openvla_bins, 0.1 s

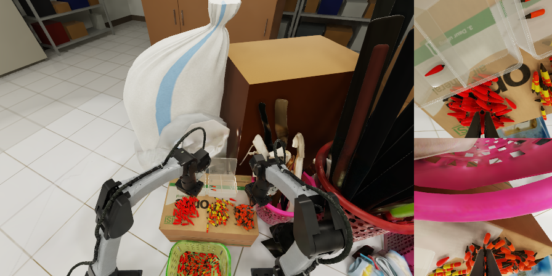R 195 285 791, -13 76 64, 43 62 -65, 4. L -67 242 788, 3 69 72, 87 34 -36, 7. Camera 800, -2 -70 -71

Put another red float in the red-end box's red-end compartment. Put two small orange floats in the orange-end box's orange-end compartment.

123 116 126 140 127 123 0 123 120 136 130 146 144 0
